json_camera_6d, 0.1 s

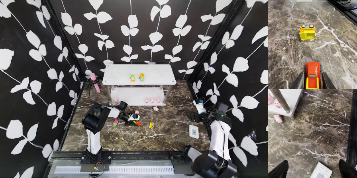R 423 174 797, -18 0 98, 96 -20 18, 89. L 24 277 908, 83 49 27, -24 75 -62, 32. Camera 906, 1 -63 -78
{"right": {"position": [0.423, 0.174, 0.797], "rotation": [-0.195, -0.980, -0.039, 0.964, -0.199, 0.179], "gripper": 0.089}, "left": {"position": [0.024, 0.277, 0.908], "rotation": [0.502, -0.446, -0.741, -0.244, 0.749, -0.616], "gripper": 0.032}}

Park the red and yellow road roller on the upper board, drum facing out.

{"right": {"position": [0.423, 0.174, 0.797], "rotation": [-0.195, -0.980, -0.039, 0.963, -0.199, 0.179], "gripper": 0.091}, "left": {"position": [0.024, 0.277, 0.909], "rotation": [0.502, -0.440, -0.744, -0.244, 0.754, -0.610], "gripper": 0.025}}
